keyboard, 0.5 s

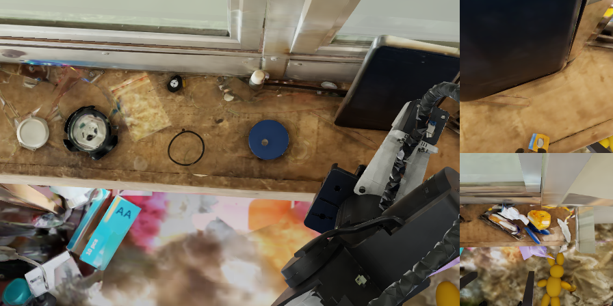R 382 407 8, 3 88 46, 100 1 -7, 93. L 148 684 54, 23 84 49, 91 0 -42, 11. Camera 726, 1 99 11, 100 -1 0

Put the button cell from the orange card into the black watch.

L> d1 f1 x1
